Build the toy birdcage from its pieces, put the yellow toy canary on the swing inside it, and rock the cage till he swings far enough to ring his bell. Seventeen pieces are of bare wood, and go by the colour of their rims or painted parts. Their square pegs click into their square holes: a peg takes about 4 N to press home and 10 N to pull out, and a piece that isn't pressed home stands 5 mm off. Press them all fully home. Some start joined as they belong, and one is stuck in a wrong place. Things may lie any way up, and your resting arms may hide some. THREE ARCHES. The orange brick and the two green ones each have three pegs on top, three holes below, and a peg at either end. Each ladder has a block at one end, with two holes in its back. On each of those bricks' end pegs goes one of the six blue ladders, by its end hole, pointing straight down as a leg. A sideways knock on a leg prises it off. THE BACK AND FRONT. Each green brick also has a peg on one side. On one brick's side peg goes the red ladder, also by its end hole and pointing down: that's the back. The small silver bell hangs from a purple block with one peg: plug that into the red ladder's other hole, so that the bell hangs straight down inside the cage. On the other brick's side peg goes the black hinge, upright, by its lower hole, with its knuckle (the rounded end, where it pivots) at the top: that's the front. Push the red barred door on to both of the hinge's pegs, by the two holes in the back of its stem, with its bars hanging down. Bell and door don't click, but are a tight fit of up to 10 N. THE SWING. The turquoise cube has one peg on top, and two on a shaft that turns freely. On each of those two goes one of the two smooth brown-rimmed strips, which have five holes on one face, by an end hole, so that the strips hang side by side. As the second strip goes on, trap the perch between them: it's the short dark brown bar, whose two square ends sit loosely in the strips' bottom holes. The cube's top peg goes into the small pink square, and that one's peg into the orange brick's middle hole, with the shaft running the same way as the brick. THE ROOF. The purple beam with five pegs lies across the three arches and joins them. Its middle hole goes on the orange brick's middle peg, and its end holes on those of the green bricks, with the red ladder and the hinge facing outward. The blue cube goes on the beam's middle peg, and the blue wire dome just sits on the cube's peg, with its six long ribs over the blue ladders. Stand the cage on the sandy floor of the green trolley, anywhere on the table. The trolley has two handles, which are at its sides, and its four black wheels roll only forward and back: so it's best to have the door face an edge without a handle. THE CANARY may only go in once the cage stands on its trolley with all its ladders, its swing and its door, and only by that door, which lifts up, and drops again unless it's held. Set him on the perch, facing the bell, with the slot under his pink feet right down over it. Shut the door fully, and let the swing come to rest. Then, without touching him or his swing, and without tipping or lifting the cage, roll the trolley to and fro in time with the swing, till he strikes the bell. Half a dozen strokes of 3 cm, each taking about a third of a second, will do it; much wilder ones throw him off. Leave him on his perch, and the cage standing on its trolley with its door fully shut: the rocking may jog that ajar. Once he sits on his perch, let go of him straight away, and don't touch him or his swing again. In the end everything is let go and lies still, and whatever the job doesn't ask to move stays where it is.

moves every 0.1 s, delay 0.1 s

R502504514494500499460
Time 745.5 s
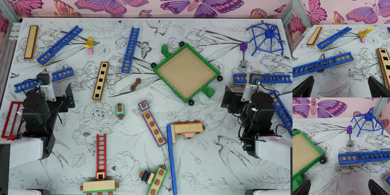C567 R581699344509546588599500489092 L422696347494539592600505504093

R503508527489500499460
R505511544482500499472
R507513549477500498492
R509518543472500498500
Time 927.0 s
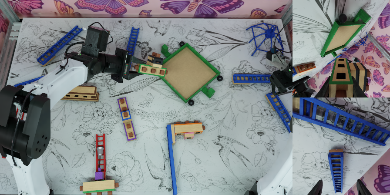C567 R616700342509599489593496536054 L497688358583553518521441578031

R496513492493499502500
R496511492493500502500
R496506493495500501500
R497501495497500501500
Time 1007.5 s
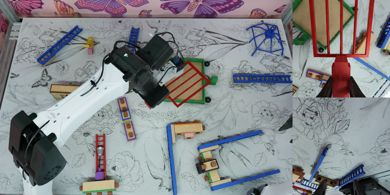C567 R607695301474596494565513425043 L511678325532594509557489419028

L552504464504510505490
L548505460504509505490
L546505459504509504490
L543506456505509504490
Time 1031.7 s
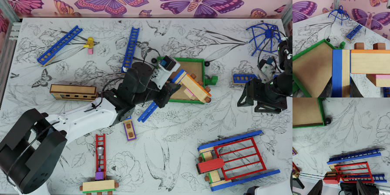C567 R571676319470595498594529485054 L524682342581542542553482417023

R437460516516476512500 L489455505552526483490
R438460521517479514500 L488459497547522486490
R438462525517481515500 L489459493544519487490
R439466526515483516500 L495459491535515489490
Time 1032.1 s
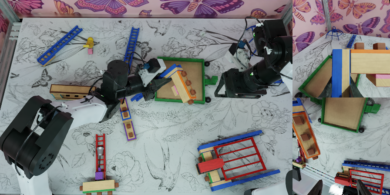C567 R552664323461592506591538515054 L518680347592518535534508406023

R437469525514483516500 L501462491526511491490
R445486522511487514500 L504466493519508493490
R453501519509491511500 L504471494515505494490
R471507515506496508500 L503475496512504494490
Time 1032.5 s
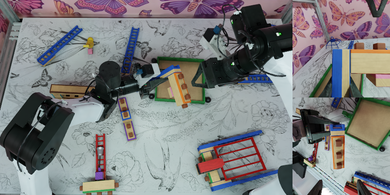C567 R535656328450586509583545534054 L517677345595508530527522406023

R483507514503499505500 L503477497510503495490
R491502513503500504500 L502480498508503495490
R493501512502500504500 L501484499506501496490
R493501510502500504500 L501487500505501497490
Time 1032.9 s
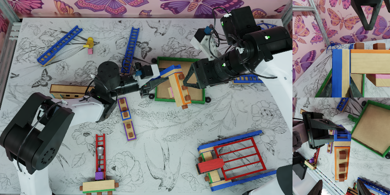C567 R531658329447584510581546537054 L517673344596503527525527407023

R493501509501500504500 L501492502503500498490
R494501508501500503500 L501495502
R496501505 L500497502
R498500503 L500499502
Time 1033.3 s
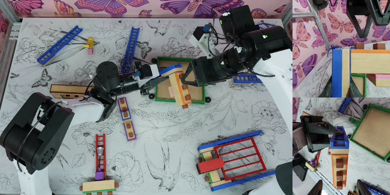C567 R529658331445583510580548537054 L517671344596500526525530408023

hold
hold
hold
hold
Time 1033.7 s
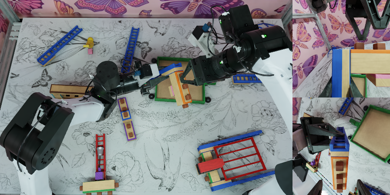C567 R529658332444582511579548538054 L517670344596499526525530408023

L500502501
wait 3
R495508500
R490515501
R486521501501501500500
R487520501
R489515504503501500500
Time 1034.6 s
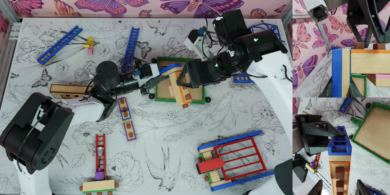C567 R526663331444583509579549537054 L517670344596499526525530408023

R493507506504501500500
R494505505504501499500
R495506504503501499500
R496509502502501498500
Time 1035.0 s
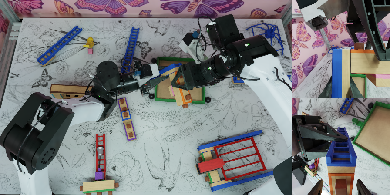C567 R523666332443582510578550537054 L517670344596500526525530408023

R496510502
R496510502
R497509502
R499507502
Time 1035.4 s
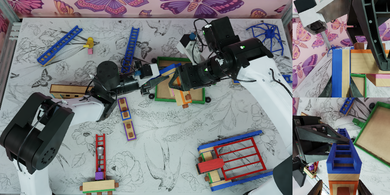C567 R521667332443582511578549537054 L517671344596500526525530408023

R500506502
R501506501
R501506501
R501506500
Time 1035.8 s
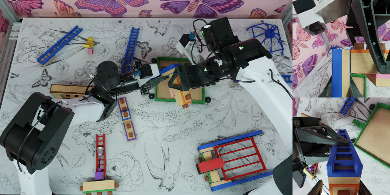C567 R521668333443582512579549537054 L517671344596500526525530408023

R501504500
R500503500
hold
hold
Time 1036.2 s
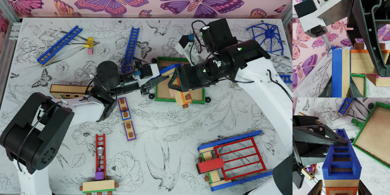C567 R521669333445583512579548538055 L517671344596500526525530408023

hold
R500500500500500500460
R500500500500500501460
R500500500500500501464
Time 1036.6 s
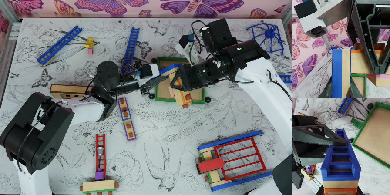C567 R521669333445583512580547537034 L517671344596500526525530408023

R500499500500500501470
R499498500500500501470 L499498501
R499498500500500501470 L499498501
R499498500 L500498500
R499498500 L500498500
R499498500
R499498500
R499498500 L500498500
R499498500
R499498500
R499498500
R499498500
hold
R499498500
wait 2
L499498501500499500525
L499498501500500500525
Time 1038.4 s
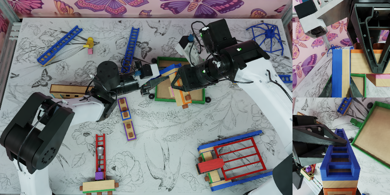C567 R522670333445583512580547537031 L517671344597500526525529408024

L500499500500500500521
hold
R502500501
R502500501
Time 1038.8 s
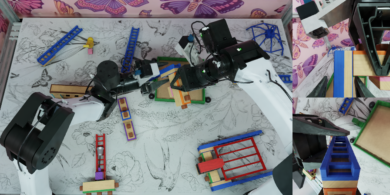C567 R521669333444582511579549537031 L517670345596500527526530408046

R502500501
R502500501
R502500501
R502500501
R502500501
R502500501
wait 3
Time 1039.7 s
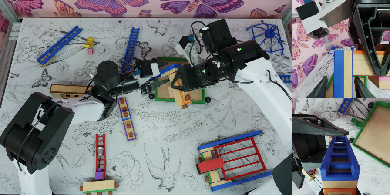C567 R521670333445582512580548537031 L517670345596500527526530408046

hold
L493501498
L487501496
L479501493
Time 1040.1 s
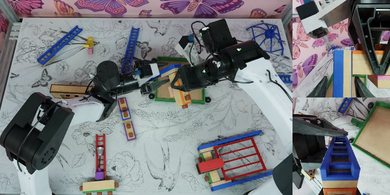C567 R521670333445583512580548537031 L517671344596500527526529408046

L473500493
L466496497496499500500
L462493501491498499500
L460488512479493499508
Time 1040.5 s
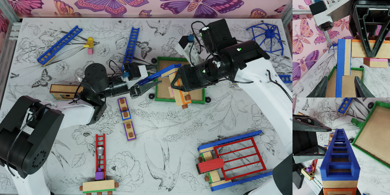C567 R521670333445583512580548537031 L507671344596502529528527408046

L460488521467489499508
L461491523457486498500
L460493523452484497500
L458495518449481496500
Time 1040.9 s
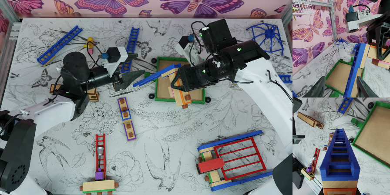C567 R521670333445583512580548537031 L494663349592509539539502408054

L455498513448479496500
L454501506448478495500
L453504501448476494500
L453510497449475494500
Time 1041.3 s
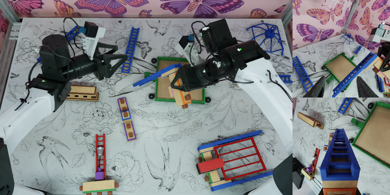C567 R521669333445582512580548537031 L480657354583525550556463426054

L454513494449474494500
L454517492451473493500
L455519491452472493500
L455523489453470494500
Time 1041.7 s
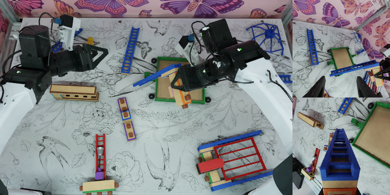C567 R521669333445582512580548537031 L466658354571545555567434467054

L456524489454469494500
L457529491455468495500
L457535492454468495500
L457545494453467496500
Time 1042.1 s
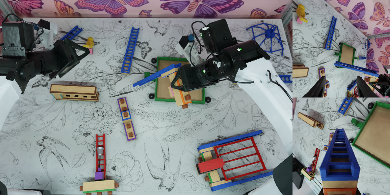C567 R521669333445582512580548537031 L452660353557563553566427516054

L456549493453467497500
L456551491454466498500
L456551490455466499500
L456550487456465501500
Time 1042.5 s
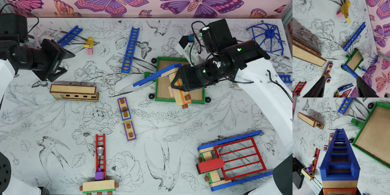C567 R521669333445582512580548537031 L439672353544581539551442563054

L456550483456465502500
L457548477456465503500
L457546473456466504500
L471546474464474504500
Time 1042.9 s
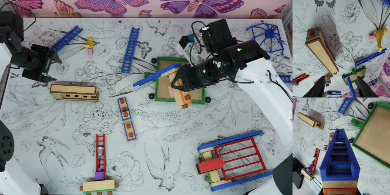C567 R521669333445582512580548537031 L426684352532593519525472593054

L485546476473482503500
L496535479481490502500
L499524484487494501500
L499517489490497501500
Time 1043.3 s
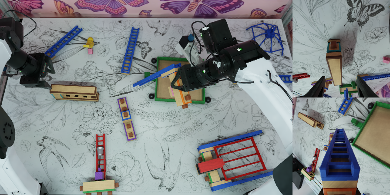C567 R521669333445582512580548537031 L420693349527596506508492599054

L500516490491498500500
L500516490491499500500
L501516490491499500500
L501514490492500500500
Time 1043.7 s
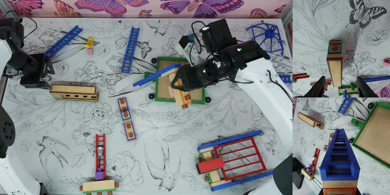C567 R521669333445582512580548537031 L419694349526596505506494600054

L501508491494500500500
L501503493496500500500
L501500496
L501500498
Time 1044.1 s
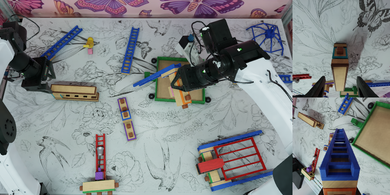C567 R521669333445582512580548537031 L419697346526597499506499600054

hold
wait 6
L501503502
L503508502502501500500
L504512502
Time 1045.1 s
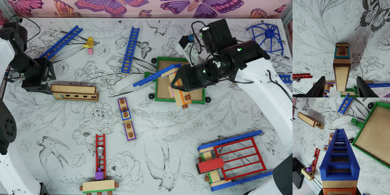C567 R521669333445582512580548537031 L419697346526596498506501600054

L504515502
L504514504
L503514505
L503514505
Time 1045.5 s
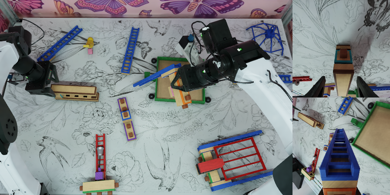C567 R521669333445582512580548537031 L421701345526596497507501600054

L503513504501499499500
L503511504
L503510504
L504510503
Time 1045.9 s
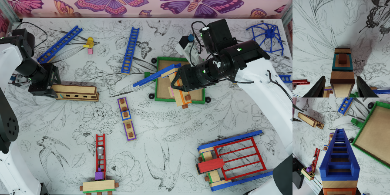C567 R521669333445582512580548537031 L422705345526596497506501600054

L504511503
L503508502
L502506502
L501503503
